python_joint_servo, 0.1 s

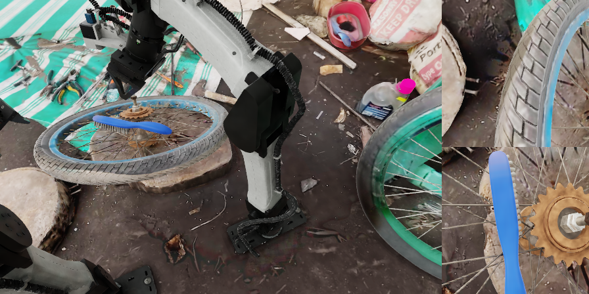R joints 22 103 123 -92 -20 -21, 313 -13 299, 14 42 -90, 74 -65 -19, 59. L joints 19 94 100 -81 18 -12, 334 256 248, 33 -22 -92, 40 -85 35, 84. Camera -135 -16 694, 50 -22 -84, -41 -91 -1
right.servo_j([0.388, 1.797, 2.155, -1.611, -0.341, -0.370])
right.gripper.move(0.059)
left.servo_j([0.324, 1.633, 1.743, -1.418, 0.318, -0.203])
left.gripper.move(0.084)

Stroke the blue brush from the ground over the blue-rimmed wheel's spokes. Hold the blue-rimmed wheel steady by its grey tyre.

right.servo_j([0.390, 1.800, 2.167, -1.615, -0.349, -0.370])
right.gripper.move(0.060)
left.servo_j([0.313, 1.658, 1.736, -1.419, 0.339, -0.201])
left.gripper.move(0.085)
